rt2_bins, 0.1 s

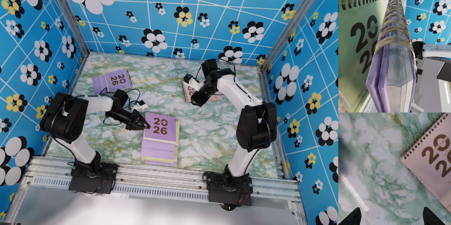R 368 -141 128, 21 26 -94, 84 -53 4, 70. L 193 87 112, -25 -93 -28, 3 -29 96, 15. Camera -160 -27 883, 50 2 -87, 9 -100 3

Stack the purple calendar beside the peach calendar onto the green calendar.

0 128 128 128 128 128 128 64 128 127 120 129 128 126 255
